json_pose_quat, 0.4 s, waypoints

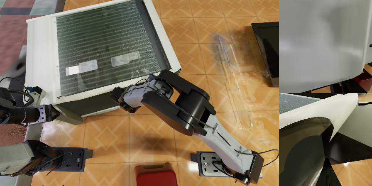R 329 -48 247, 69 -52 -50, -59 -81 2, 0. L 169 401 288, 21 -15 -97, 17 -97 19, 59. Camera 54 0 887, 36 2 -93, 3 -100 -1
{"right": {"position": [0.329, -0.048, 0.247], "rotation": [0.164, 0.825, -0.264, 0.472], "gripper": 0.000}, "left": {"position": [0.169, 0.401, 0.288], "rotation": [0.088, 0.987, 0.097, 0.098], "gripper": 0.059}}

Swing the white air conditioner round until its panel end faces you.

{"right": {"position": [0.325, -0.040, 0.245], "rotation": [0.162, 0.827, -0.258, 0.471]}, "left": {"position": [0.165, 0.399, 0.286], "rotation": [0.096, 0.986, 0.098, 0.089], "gripper": 0.017}}
